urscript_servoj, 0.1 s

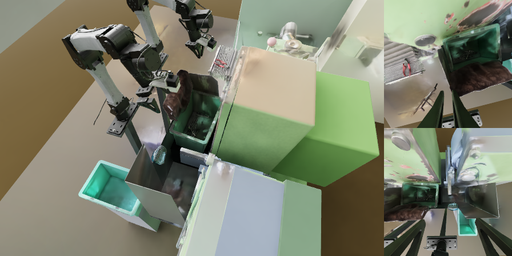R joints -14 77 99 -84 -5 -13, 276 -261 605, 47 -1 -88, -1 -100 1, 92. L joints -5 78 69 -64 3 13, 285 179 466, 28 -7 -96, -32 -95 -3, 17. Camera 534 -695 1200, -17 50 -85, 95 31 -1
servoj([-0.2457, 1.3386, 1.7203, -1.4633, -0.0884, -0.2230]) # right
rq_move(0) # right
servoj([-0.0940, 1.3552, 1.2119, -1.1235, 0.0496, 0.2308]) # left
rq_move(209) # left

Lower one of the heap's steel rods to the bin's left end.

servoj([-0.1658, 1.4113, 1.1456, -1.0099, 0.0137, 0.2581]) # left
rq_move(212) # left
